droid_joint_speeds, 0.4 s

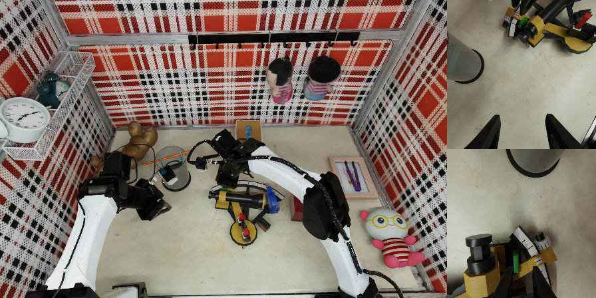R joints 43 129 116 -56 -5 -36, 382 59 118, 21 30 -93, 96 -22 15, 22. L joints 3 69 61 -62 29 53, 257 235 198, 32 -47 -82, -82 -57 1, 46. Camera -124 52 898, 64 0 -77, -1 -100 -1

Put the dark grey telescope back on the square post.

[0.01, 0.17, 0.08, -0.03, 0.00, -0.01, 0.77, 0.00, 0.00, 0.00, 0.00, 0.00, 0.00, 0.51]
